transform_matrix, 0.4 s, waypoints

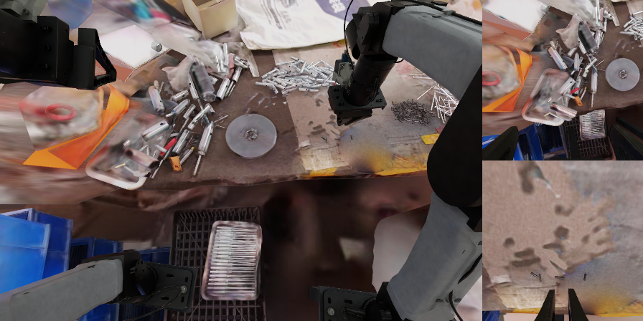R 398 -170 51, -3 0 -100, 20 -98 0, 14. L 276 274 301, 48 0 -88, -1 -100 -1, 92. Camera 53 1 545, 40 10 -91, 12 -99 -6
right matrix: 0.979 0.202 -0.031 0.398 0.202 -0.979 -0.003 -0.170 -0.031 -0.004 -0.999 0.051; gripper: 0.014
left matrix: 0.879 -0.010 0.477 0.276 -0.011 -1.000 0.000 0.274 0.477 -0.005 -0.879 0.301; gripper: 0.092

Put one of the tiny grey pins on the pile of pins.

right matrix: 0.984 0.179 -0.018 0.384 0.179 -0.984 -0.001 -0.204 -0.018 -0.002 -1.000 0.040
left matrix: 0.878 -0.011 0.478 0.276 -0.013 -1.000 0.000 0.274 0.478 -0.006 -0.879 0.301
